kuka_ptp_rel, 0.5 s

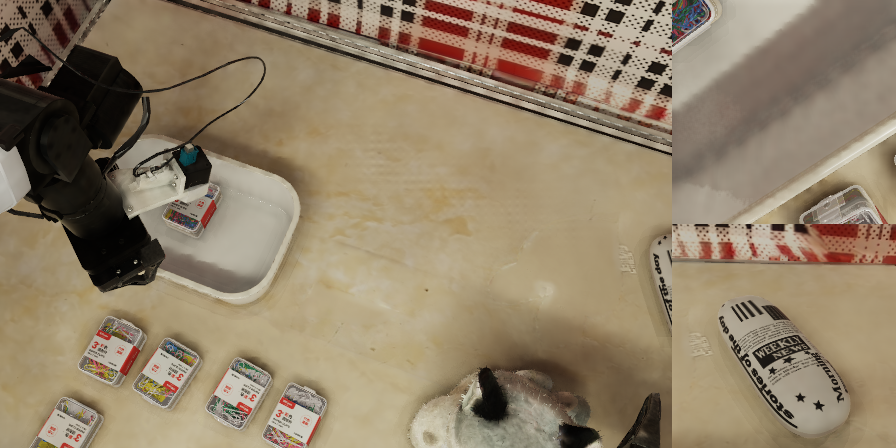R joints 3 90 15 63 4 -2, 378 -303 110, 98 -4 -22, -3 -100 5, 90. L joints 0 104 88 -71 3 37, 346 296 122, 3 -7 -100, -61 -79 3, 73. Camera 169 -13 787, 38 16 -91, 36 -93 -1

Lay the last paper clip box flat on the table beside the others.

L: PTP_REL {A1 -0.62, A2 13.88, A3 19.49, A4 -5.76, A5 -1.32, A6 -18.72}
L: GRIP(70.9)
